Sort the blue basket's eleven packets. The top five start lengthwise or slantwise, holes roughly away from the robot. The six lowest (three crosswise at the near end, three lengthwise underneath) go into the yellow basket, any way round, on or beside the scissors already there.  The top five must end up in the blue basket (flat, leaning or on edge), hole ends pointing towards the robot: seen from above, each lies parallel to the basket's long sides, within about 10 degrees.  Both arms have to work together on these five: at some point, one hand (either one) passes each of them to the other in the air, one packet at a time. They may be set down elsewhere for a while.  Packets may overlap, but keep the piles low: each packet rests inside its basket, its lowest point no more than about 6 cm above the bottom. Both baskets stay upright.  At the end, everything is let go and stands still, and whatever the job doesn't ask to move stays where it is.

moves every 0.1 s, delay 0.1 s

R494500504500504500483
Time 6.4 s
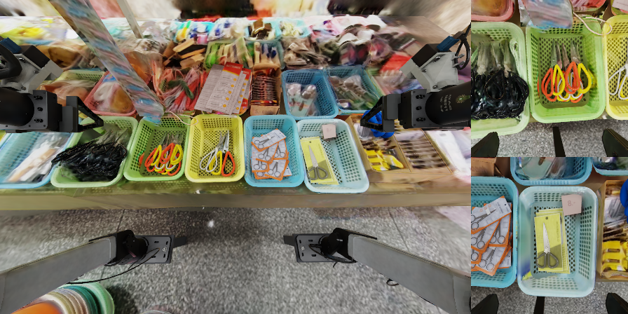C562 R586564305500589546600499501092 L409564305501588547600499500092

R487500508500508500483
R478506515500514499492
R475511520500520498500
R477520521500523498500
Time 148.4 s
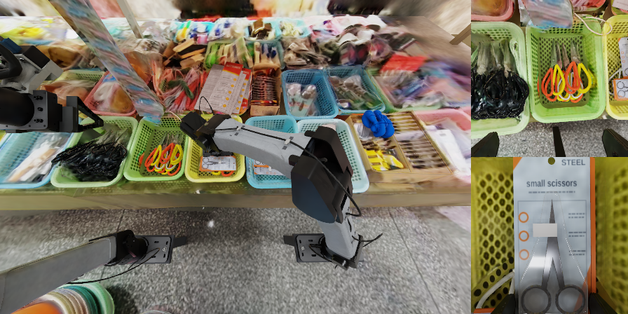C562 R483626324501591542600497502064 L409564305501588547600499500092

R494514502
R495514501
R496514501
R496514500
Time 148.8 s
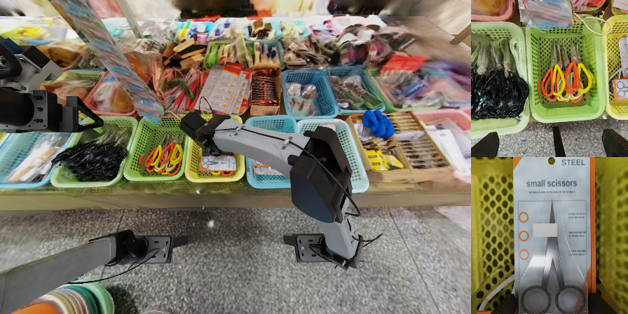C562 R482626324500590543600499502064 L409564305501588547600499500092

R496515500
R496514500
R497511500
R496504501
R496498502
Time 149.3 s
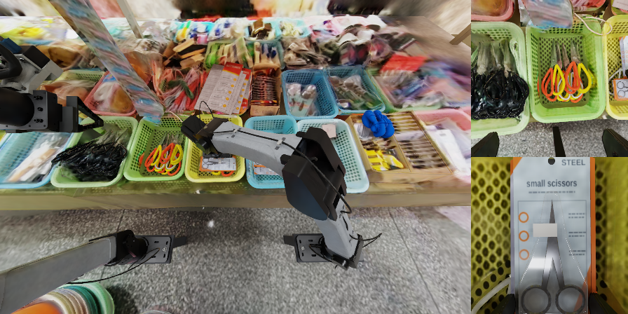C562 R482630324502591541600497502064 L409564305501588547600499500092

R497498502
R498498501
R499499501
hold
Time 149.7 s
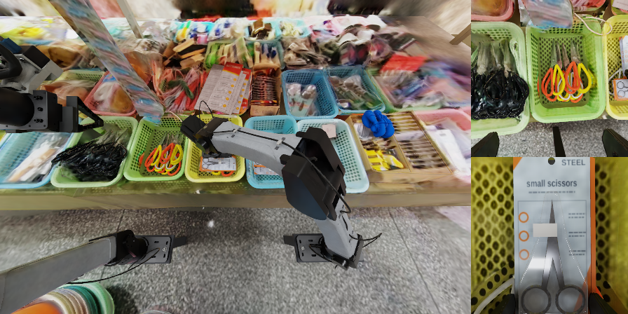C562 R482630324501591541600498502064 L409564305501588547600499500092

hold
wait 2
R500500500499500500514
R500500500499500500513
R501500500499500500507
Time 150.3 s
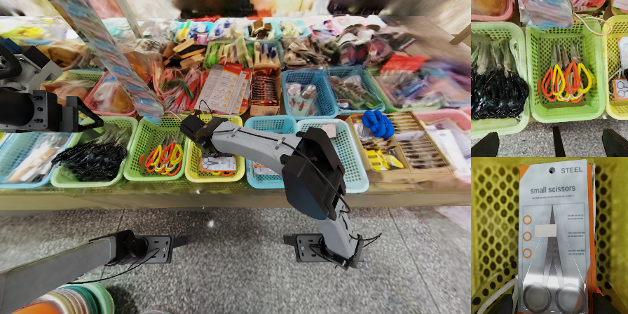C562 R481629325500591542600499502076 L409564305501588547600499500092

R502502499
R503502499
R503502499
R503497500500501500500
R503491500501501500500
R502483500502500502500
R501473501504500504500
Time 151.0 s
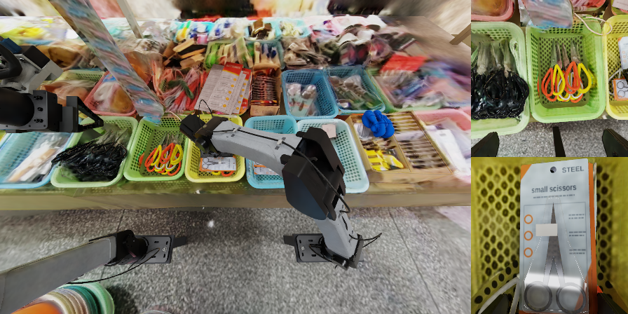C562 R481630324500591541600499502076 L409564305501588547600499500092

R511462497501501503500
R522452492497502501500
R533441487494502501500
R538436488494503503500
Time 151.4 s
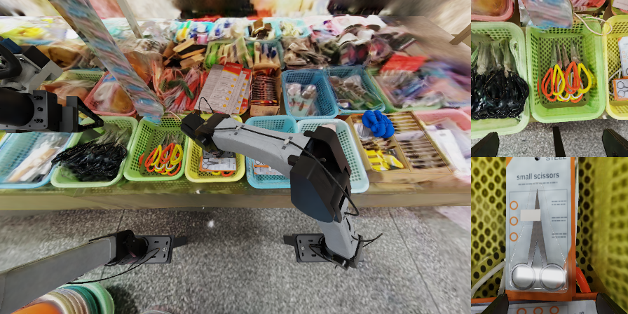C562 R488624319506594534600493502076 L409564305501588547600499500092

R540445491496503505500
R539458491498502506500
R542474484496500503500
R545488480495499500500
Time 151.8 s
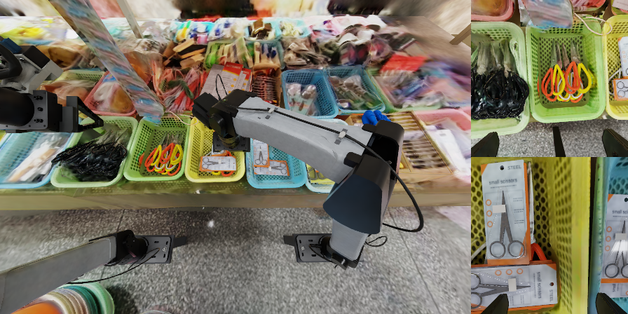C562 R500611317504596529600497498076 L409564305501588547600499500092

R546493479495499499500
R546493480496499500500
R531491487
R528498489498499501500
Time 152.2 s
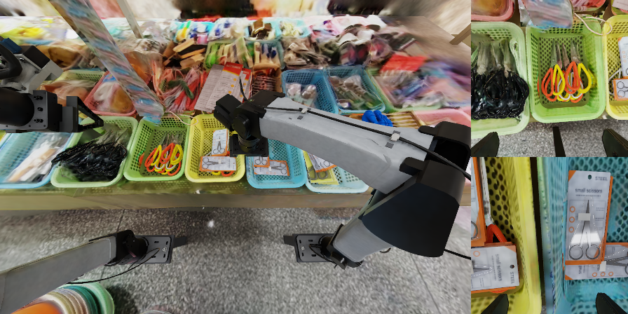C562 R514611311507597523600494497076 L409564305501588547600499500092

R530507487496499501500
R538513484494500500500
R528506489497500501500
R520507491498499501500
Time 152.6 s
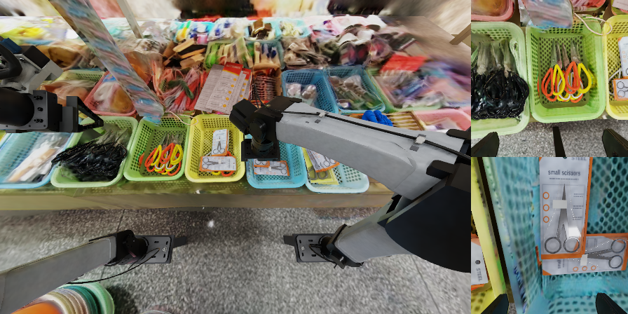C562 R523616307509598516600491496076 L409564305501588547600499500092

R515510492498499501500
R518514491497499500500
R517512492497500501500
R513507493
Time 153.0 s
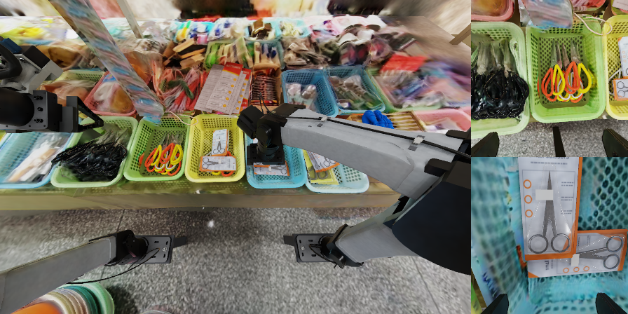C562 R527621306510599513599491496076 L409564305501588547600499500092

R510505494499499501500
R509503495
R509503495499499501500
R510504495
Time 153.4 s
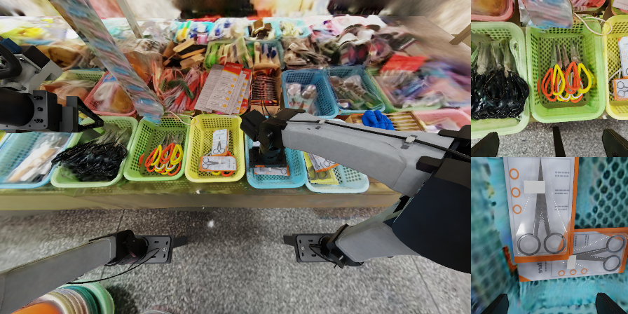C562 R528624305510599510599490496076 L409564305501588547600499500092

R510504496499500501500
R510505495
R509503496
R507501496
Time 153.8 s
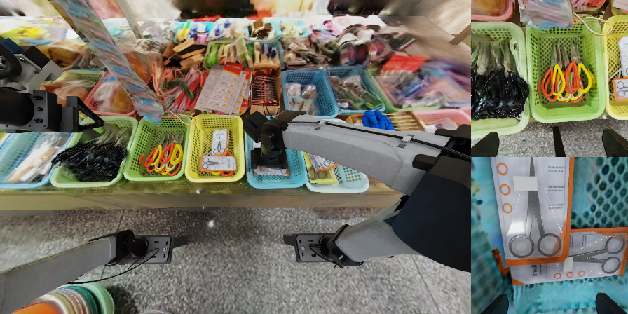C562 R530626304510599509599490496076 L409564305501588547600499500092

R506499497
R505499497
R505499497
R506499497
R504496498
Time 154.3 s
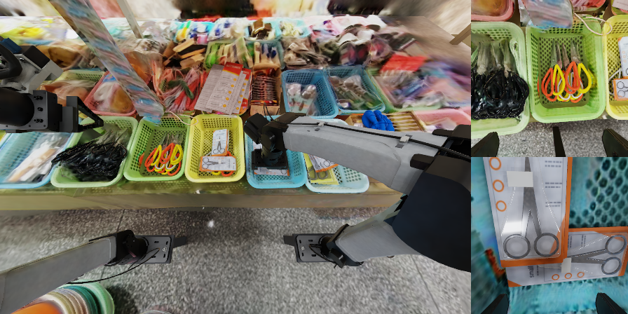C562 R531627304511599508599490496076 L409564305501588547600499500092

R502495500
R500497500
hold
hold
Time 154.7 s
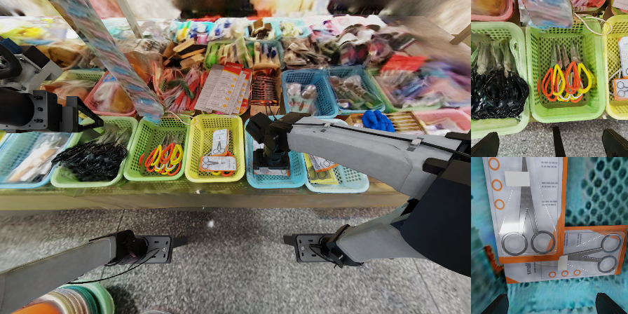C562 R531626304509599510600491496076 L409564305501588547600499500092

hold
hold
R499506499
R498511499
R498513497499501500500
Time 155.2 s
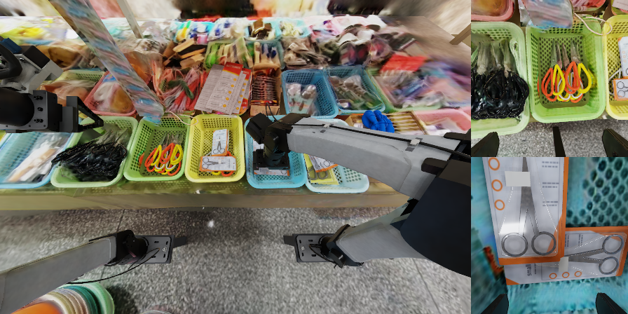C562 R531627304509599510600492496076 L409564305501588547600499500092

R498513497
R499514497
R499514497
R500515496497501498500
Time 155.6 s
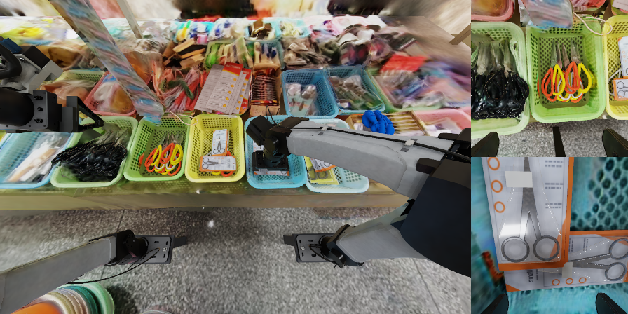C562 R531629304507599512600493496076 L409564305501588547600499500092

R500516497497501498500
R501518497497501498500
R502516496497501497500
R502513496496501497500
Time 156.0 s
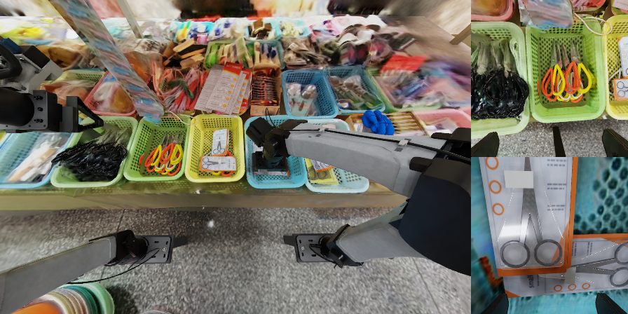C562 R531631304507599512600493496076 L409564305501588547600499500092

R501511497497501497500
R501510497497501498500
R501509498497501498500
R501509498497501498500
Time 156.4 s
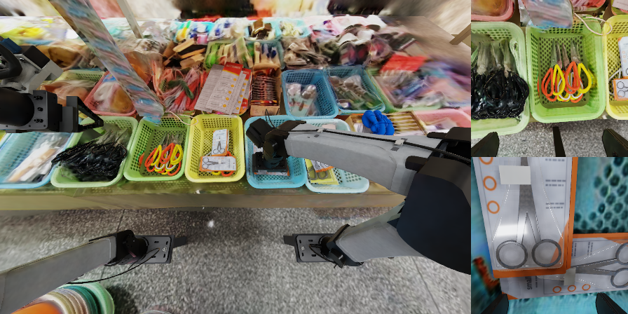C562 R531632304508599511600493496076 L409564305501588547600499500092

R500507498
R500503499
hold
hold
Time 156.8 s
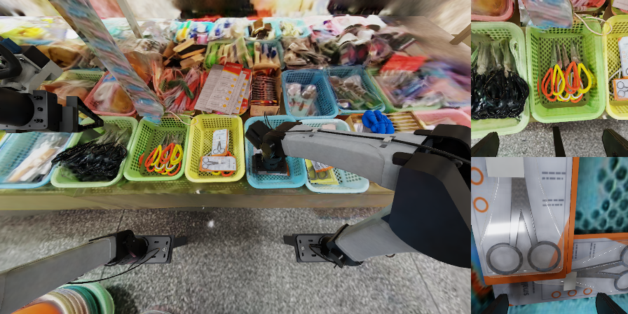C562 R531634303509599509600491496076 L409564305501588547600499500092

hold
R499500503
R499500506
R501500509
R503500512
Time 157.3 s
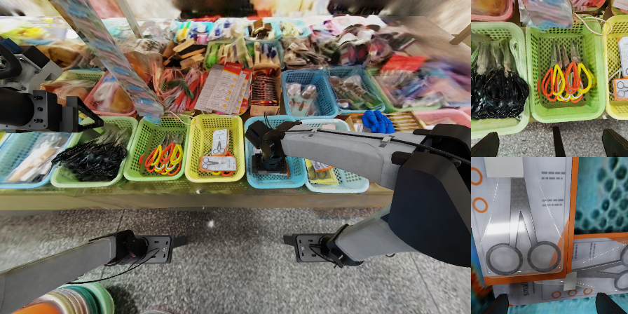C562 R531634304509599508599491495076 L409564305501588547600499500092

R505500513
R506500514
R506500513
R506500513
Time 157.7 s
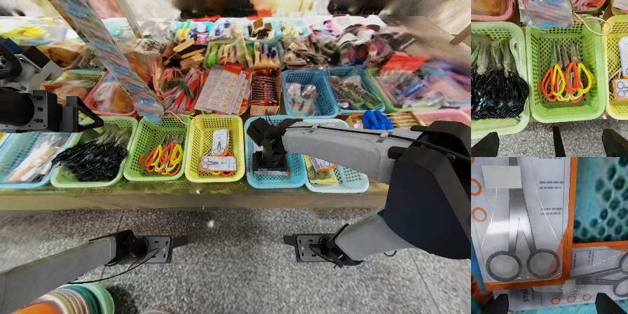C562 R532634306508599507600493495076 L409564305501588547600499500092

R507500514502499498500
R508500514502499498500
R507500511502499498500
R506499509502499497500
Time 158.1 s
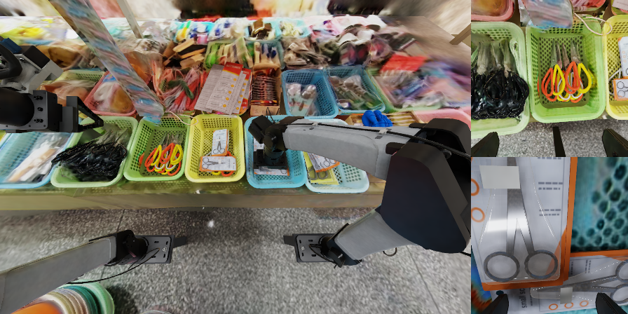C562 R532634307507600507600493495076 L409564305501588547600499500092

R505499508502499497500
R505499508502499497500
R505499508503499498500
R505500507502499498500
